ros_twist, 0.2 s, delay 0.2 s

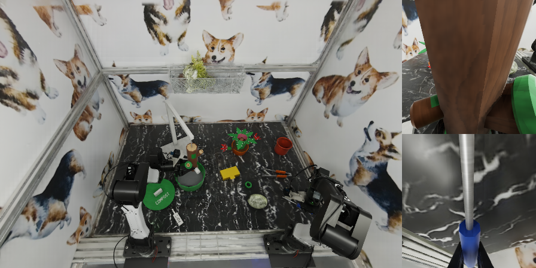R 135 -435 34, -10 -17 -98, 83 -56 1, 15. L 340 113 131, 12 -99 -7, -99 -12 2, 51. Camera -129 70 893, 66 -1 -75, -2 -100 -1

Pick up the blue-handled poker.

right_twist: {linear: {x: 0.098, y: 0.114, z: -0.001}, angular: {x: 0.00, y: 0.01, z: -0.04}}
right_gripper: {position: 0.009}
left_twist: {linear: {x: 0.000, y: 0.000, z: 0.000}, angular: {x: 0.00, y: 0.00, z: 0.00}}
left_gripper: {position: 0.042}
